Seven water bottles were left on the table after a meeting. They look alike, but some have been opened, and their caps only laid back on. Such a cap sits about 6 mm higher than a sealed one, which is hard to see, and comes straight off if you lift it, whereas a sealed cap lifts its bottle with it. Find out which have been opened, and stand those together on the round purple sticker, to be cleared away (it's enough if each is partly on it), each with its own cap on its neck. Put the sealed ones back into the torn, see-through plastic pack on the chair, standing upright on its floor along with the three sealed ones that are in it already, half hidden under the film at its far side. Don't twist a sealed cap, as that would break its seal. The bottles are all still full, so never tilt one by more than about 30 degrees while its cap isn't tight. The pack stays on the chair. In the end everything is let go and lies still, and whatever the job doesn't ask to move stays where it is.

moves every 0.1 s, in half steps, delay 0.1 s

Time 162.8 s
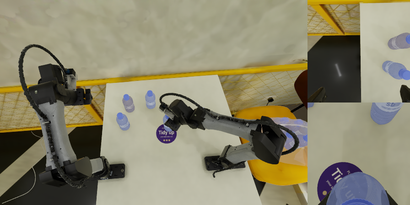C560 R513705338455583533558499581057 L415652342496589546600501508093

R481496512509500512500
R486502508506500509500
R490500505505500508500
R491500504503500507500
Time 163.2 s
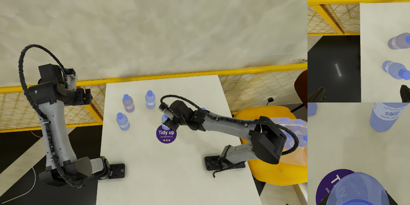C560 R511706340451579536558499581057 L415652342496589546600501508093

R493500503
R494500501
R496500502
R496500502
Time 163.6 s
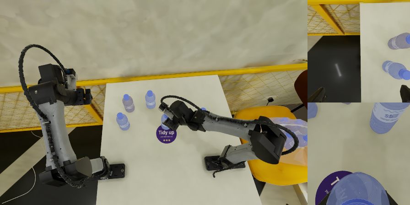C560 R511706340450578537558499581057 L415652342496589546600501508093

hold
hold
hold
hold
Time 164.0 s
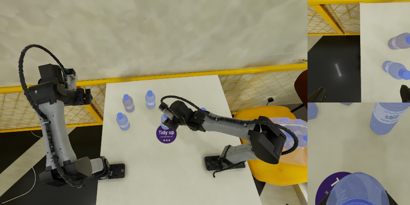C560 R511706340449578537558499581057 L415652342496589546600501508093

R498500499500500500521
R498498499500500500521
R511484490500500500515
R522468483
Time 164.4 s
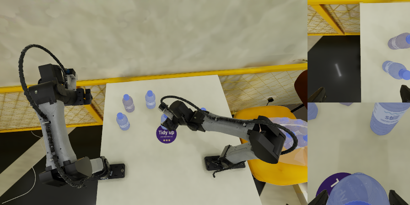C560 R510706340449578537558499581076 L415652342496589546600501508093

R536438476
R546414467
R527404484
R502402504498502496500
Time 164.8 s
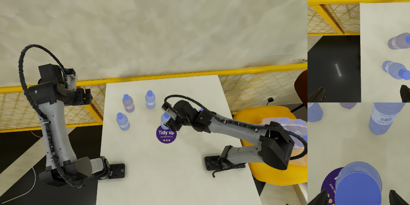C560 R514698337448576538558499581077 L415652342496589546600501508093

R464410543496506495500
R443424568495508492500
R435452596494512491500
R442468612495514492500
